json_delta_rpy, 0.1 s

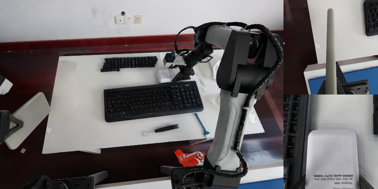R 428 -210 23, -10 57 -82, 99 7 -7, 65. L 182 284 221, 28 -11 -95, -12 -99 8, 11. Camera 72 -9 599, 41 -8 -91, -9 -100 4

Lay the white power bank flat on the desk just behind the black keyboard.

{"right": {"position": {"x": 0.3, "y": 0.0, "z": 0.9}, "rotation": {"roll": -0.2, "pitch": -0.3, "yaw": -0.1}, "grip": 0.26}, "left": {"grip": 0.00}}
